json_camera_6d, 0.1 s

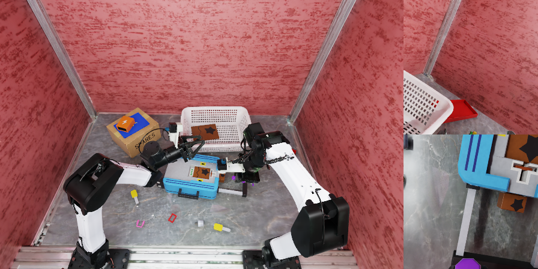R 134 163 787, -34 58 74, -4 -80 60, 14. L -9 23 821, 89 -43 15, 32 37 -87, 39. Camera 882, 1 -64 -77
{"right": {"position": [0.134, 0.163, 0.787], "rotation": [-0.939, -0.177, -0.294, -0.039, -0.796, 0.604], "gripper": 0.014}, "left": {"position": [-0.009, 0.023, 0.821], "rotation": [-0.319, -0.825, -0.465, 0.320, 0.369, -0.873], "gripper": 0.039}}

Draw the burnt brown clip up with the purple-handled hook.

{"right": {"position": [0.117, 0.131, 0.774], "rotation": [-0.875, -0.362, -0.321, 0.071, -0.753, 0.654], "gripper": 0.000}, "left": {"position": [-0.006, 0.021, 0.827], "rotation": [-0.328, -0.821, -0.466, 0.321, 0.367, -0.873], "gripper": 0.040}}
